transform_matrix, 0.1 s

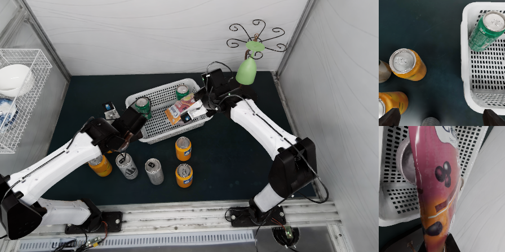R 392 -101 222, 61 32 -72, 54 50 68, 10. L 268 191 206, 61 24 -75, 38 -93 1, 85. Camera -151 -40 892, 54 -2 -84, -4 -100 0
right matrix: -0.583 0.537 0.610 0.392 0.801 0.504 0.323 -0.101 -0.134 0.677 -0.724 0.222; gripper: 0.010
left matrix: 0.697 0.376 0.611 0.268 0.289 -0.927 0.240 0.191 0.656 0.009 -0.754 0.206; gripper: 0.085

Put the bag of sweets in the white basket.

right matrix: -0.604 0.543 0.583 0.404 0.785 0.529 0.321 -0.071 -0.135 0.652 -0.746 0.221; gripper: 0.000
left matrix: 0.712 0.368 0.598 0.263 0.273 -0.930 0.247 0.193 0.647 -0.013 -0.763 0.204; gripper: 0.086
